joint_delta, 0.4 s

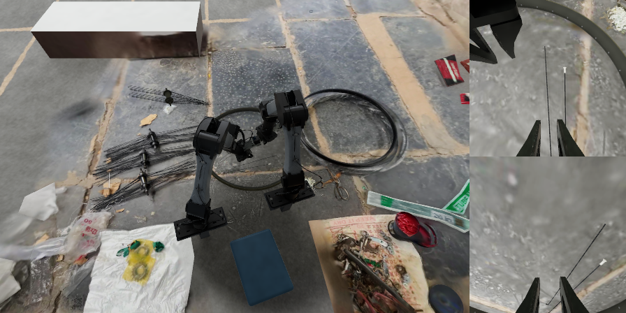R joints -6 122 65 -32 -3 64, 351 -229 81, 4 5 -100, -94 -34 -5, 24. L joints -36 127 61 3 34 48, 290 -129 88, -3 -68 -74, -100 5 -1, 20. Camera -344 167 1143, 52 -17 -84, -32 -95 0

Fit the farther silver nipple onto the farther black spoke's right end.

R512628725391543288501 L445611579555444417500
